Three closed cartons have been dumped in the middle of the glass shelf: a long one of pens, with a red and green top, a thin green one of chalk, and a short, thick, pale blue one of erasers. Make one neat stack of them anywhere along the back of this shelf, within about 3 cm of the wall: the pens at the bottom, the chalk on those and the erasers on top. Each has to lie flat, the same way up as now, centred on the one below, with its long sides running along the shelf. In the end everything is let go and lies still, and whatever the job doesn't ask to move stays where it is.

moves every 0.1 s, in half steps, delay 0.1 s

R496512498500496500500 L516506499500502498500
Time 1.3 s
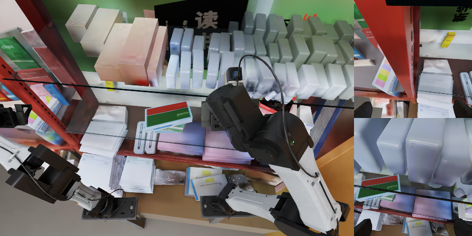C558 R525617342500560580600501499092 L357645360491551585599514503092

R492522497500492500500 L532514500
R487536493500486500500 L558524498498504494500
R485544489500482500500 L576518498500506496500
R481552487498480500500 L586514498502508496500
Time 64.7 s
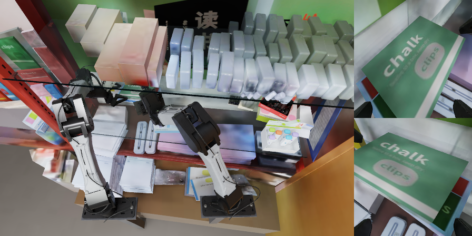C558 R455702411466555576592504539093 L428706423573550546549508413092

R550452470508488503500 L515446461504496496500
R557472460508488501500 L525456460504496496500
R565484453506486500500 L531464454500496494500
R562480451508484501500 L534466449500494494500
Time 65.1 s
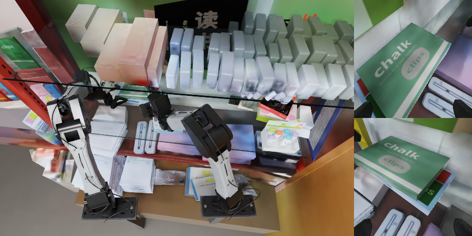C558 R462701405463553576591503542093 L430703418572549549551510415092

R562476449508484503500 L544466445502494494500
R558480449508484503500 L546470442500494494500
R558482449508482503500 L547478432498490494500
R560484445508482501500 L548486424498488494500
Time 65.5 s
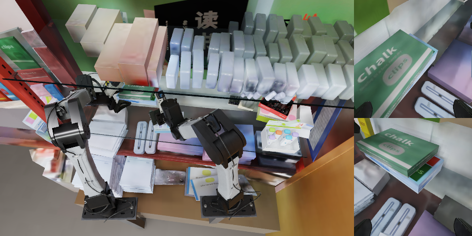C558 R472701396457549576588504547093 L436700411571546553554513417092

R553486452506484502500 L543492427494488494500
R545482455508484501500 L545494426494486494500
R543484457508484501500 L545498426496486494500
R541486461508486501500 L543500427493486492500
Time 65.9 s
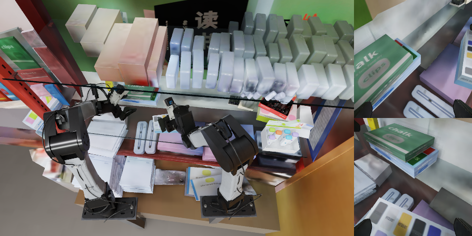C558 R480701388453548574586504552093 L444700401569543558558514420092

R539486463508486501500 L543504427493486492500
R537486461508486501500 L544508424493484492500
R535486465506486502500 L543510429491486493500
R533486465506486502500 L541512429491484493500
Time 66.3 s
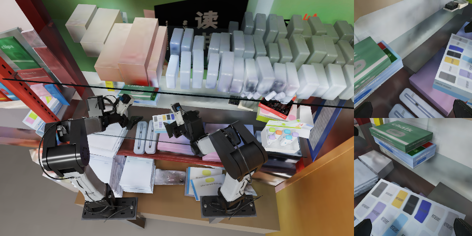C558 R487701381450546573583504555093 L452700390568540561562513423092

R535488463508486503500 L541514427494482494500
R531488466508486501500 L537516429494484494500
R533492463506486502500 L535516431494482494500
R531490466506486502500 L531516435494482494500
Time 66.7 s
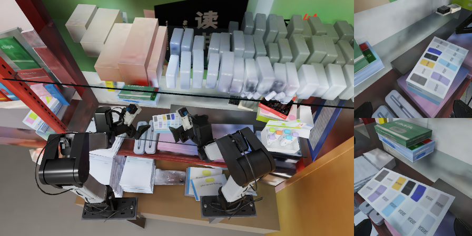C558 R492701376446544572581504558093 L460701380566536565566513426092

R528490466506488502500 L530516440492482495500
R516488477508488501500 L513514461492484497500
R507494491508490501500 L511520481494486496500
R504502502506490502500 L513522491496486498500
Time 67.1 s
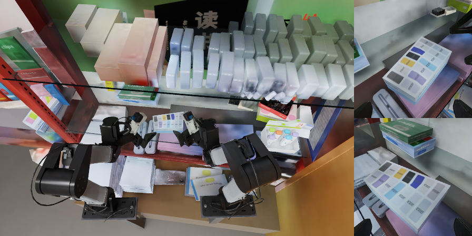C558 R496700373443541571579504561093 L466701374565533569569512429092

R504514502502492500500 L517534491492488499500
R504520502498492498500 L511540487488488501500
R500512504500494498500 L504534496490490501500
R499506508 L498528500492492503500
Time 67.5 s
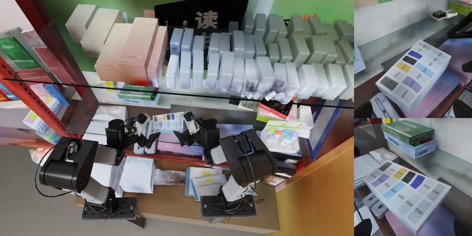C558 R496703373442542570578504562093 L469704374564533570571510430092

R497502514 L496524504494492502500
R493500519 L499516510498494502500
R492496523506496500500 L501512514
R492488521506496502500 L499508510
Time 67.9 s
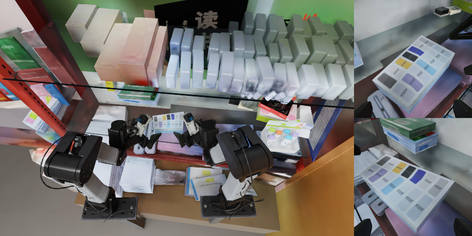C558 R495706374442544569578505562093 L470707375562535570572509431092

R495486518506498502500 L498502506
R497484514506498502500 L496500502
R497484514506498500500 L496500502
R499484514506498500500 L496500502
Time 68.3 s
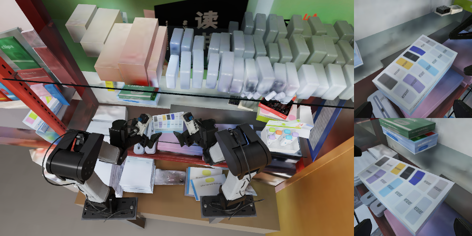C558 R495706374442543569578505562093 L470708375562535570572509431092

R499484514506498500500
R499484514506498500500 L496500502
R499484514506498502500
R499484514506498502500
R497484514506498500500
R497486514506498500500
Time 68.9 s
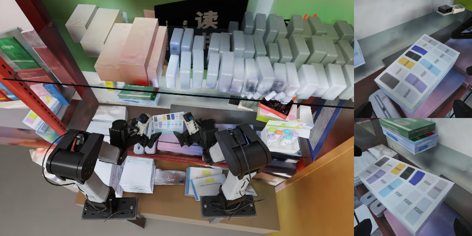C558 R495706374442543569578505562093 L469708375561536571573509432092

R499484514506498500500
R499486514506498500500
R499486514506498500500
R499486514506498500500
R499486514506498502500
R499486514506498502500
R497488510
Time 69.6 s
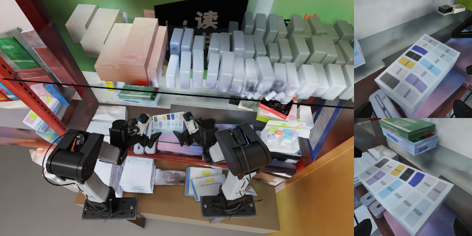C558 R495705375442542570578504562093 L469708375561536571573509432092

R497490508
R497490508
R496490506
R496490506
R496490506
R496490506
R499490508
R496492506
R498494504
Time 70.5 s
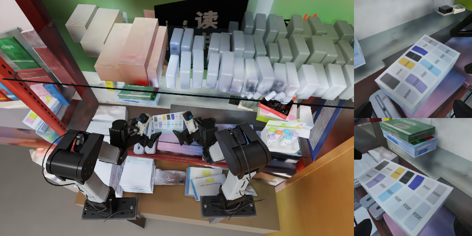C558 R495704376442541570578504563093 L469707375561536571573510432092

hold
hold
R498510506502496500487 L502516500498500500488
R497522510504496498487 L504530500498500498488
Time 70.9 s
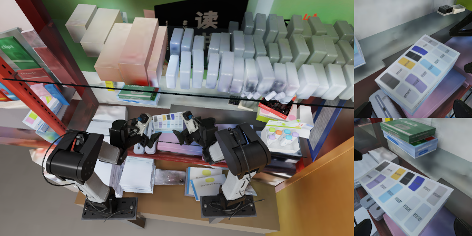C558 R494704376441541570577504563086 L469707376561534571573510433086

R497534508502496498494 L504546500494500500494
R498536506 L502558496488500501500
R498532504 L502548500490500501500
R500524504 L502540500492498501500
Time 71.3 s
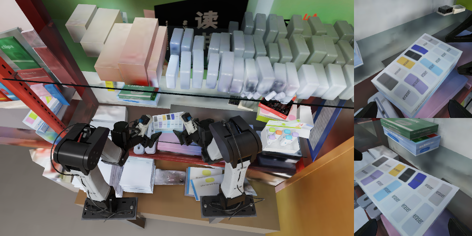C558 R493710377440540569576502565080 L470711376562533571573510432081

R500520502 L502536500494498500500
R500518502 L500534502494498502500
R498518502 L498536500492498503500
R500518502 L498532502494498502500
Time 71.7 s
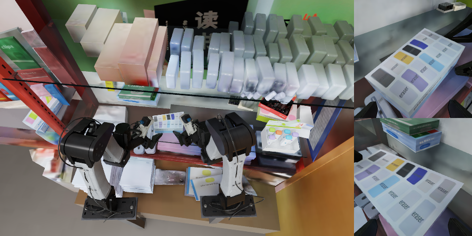C558 R493713378440540569576502565080 L471714376562534571573509432081

R502514500498500500500 L498524504
R504510498496502500500 L498520504
R504506498 L498516504
R502504498 L498514504
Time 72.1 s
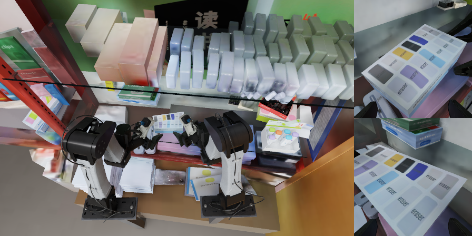C558 R493714378440541569576502565080 L471716376562534571573509432081

R504504498 L498514504
R502504498 L496514504
R502504498 L498514504
R502504498 L496516504
R504504498 L496516504
R504504498 L498516504
R504504498 L498514504
R502504498 L498514504
R502504498 L496514504
R504504498 L496514504
R504504498 L498514506
R502504498 L496514504
R502504498 L496514504
R504504498 L498514504
R504504498 L498514504
R502504498 L496514504
R504504498 L496514504
R504504498 L498514504
R502504498 L496514506
R502504498 L496514506
R504504498 L498514504
R504504498 L498514504
R502504498 L496514504
R494506498 L505522508494496502500
R488506499498504500500 L511530509492496505500
R467500488498494504500 L530522502494506500500
R444494478497482508500 L546508495498514496500
R454494481496486506500 L536504495498512496500
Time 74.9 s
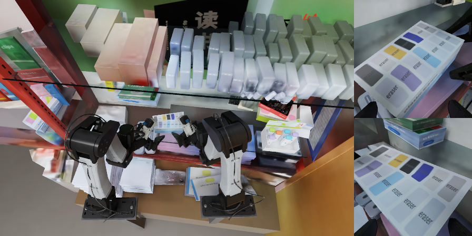C558 R491714377440541569576503565080 L474717376562536570572509432081

R448490476499478508500 L543500489500520494500
R435488465499470510500 L555496480499528492500
R435486463499468512500 L555496480499528492500
R435484465499468512500 L555494482499528492500
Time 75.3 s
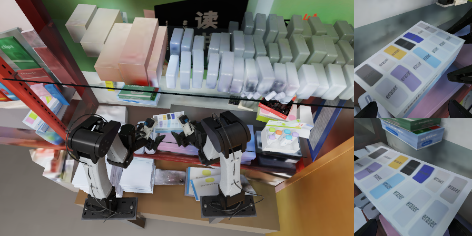C558 R491714378442541570577502563080 L474717376561536571573509432081

R435476465501466512500 L555486482501530492500
R433466467503466512500 L555478484503530492500
R433456467507466514500 L555468484505530490500
R431444469509466513500 L555458484507530489500
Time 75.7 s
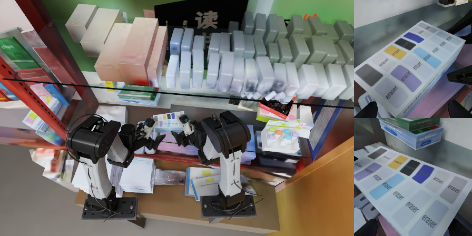C558 R491714378442541570578503563080 L474717376561536571573509433081

R431438467509466513500 L555450484509530489500
R433432469509466513500 L557444486511530489500
R433430469511464515500 L557442486511530489500
R431432469511464515500 L555444486511530489500
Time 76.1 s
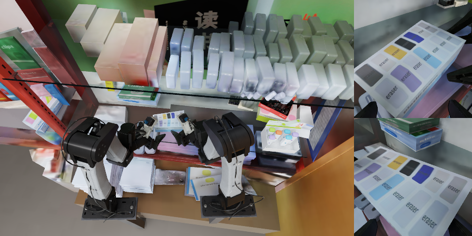C558 R491711378442542570578503562080 L474715376561537570574508433081

R431440469511464515500 L555450486511530489500
R431446469509464513500 L555456486511530489500
R431452467509464513500 L555462486509532491500
R431452469509464513500 L555462486509532491500
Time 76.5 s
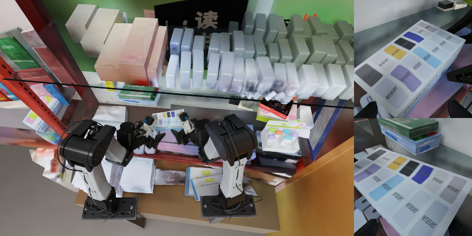C558 R491710378442542570578503562080 L474714376561537570574508433081

R431452469509464515500 L555460488511532489500
R433452469509464515500 L555458490513530489500
R433452469509464513500 L555458490513530489500
R433452469509464513500 L555458490513532489500
R434436473511466515500 L552444494515530489500
